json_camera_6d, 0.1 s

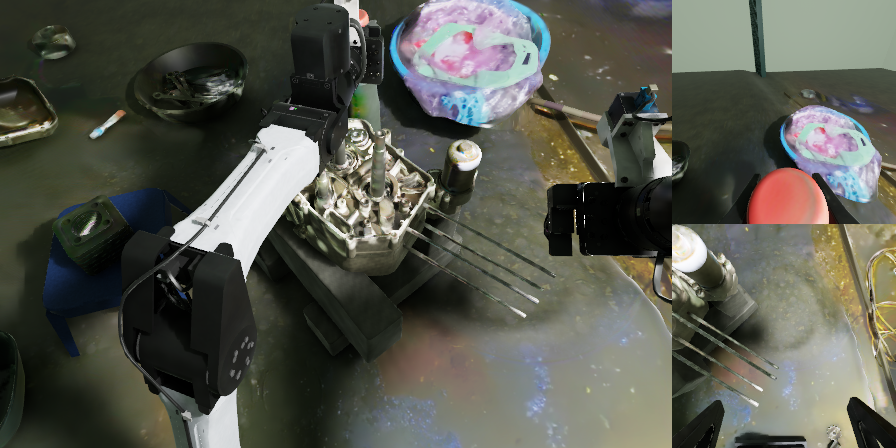R 277 4 477, 10 10 99, 99 1 -10, 95. L 33 -284 653, 25 -75 61, 97 15 -21, 39. Camera 738, -8 -58 -81
{"right": {"position": [0.277, 0.004, 0.477], "rotation": [0.021, -0.995, 0.102, 0.995, 0.011, -0.101], "gripper": 0.095}, "left": {"position": [0.033, -0.284, 0.653], "rotation": [-0.063, -0.641, -0.765, 0.966, 0.154, -0.209], "gripper": 0.039}}

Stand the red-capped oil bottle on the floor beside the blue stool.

{"right": {"position": [0.277, 0.004, 0.477], "rotation": [0.021, -0.995, 0.102, 0.995, 0.011, -0.101], "gripper": 0.095}, "left": {"position": [0.033, -0.286, 0.652], "rotation": [-0.055, -0.649, -0.759, 0.966, 0.157, -0.205], "gripper": 0.031}}
